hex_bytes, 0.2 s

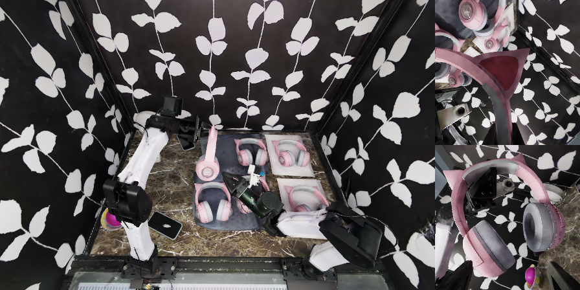R 41 648 377, -74 -18 65, 7 94 33, 79. L -9 555 529, 88 42 23, 13 -67 73, 15. Camera 897, 1 77 64, 100 -2 0

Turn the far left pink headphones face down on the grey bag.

7FF8058008008008002377EE80B7F77F87ED770FFF
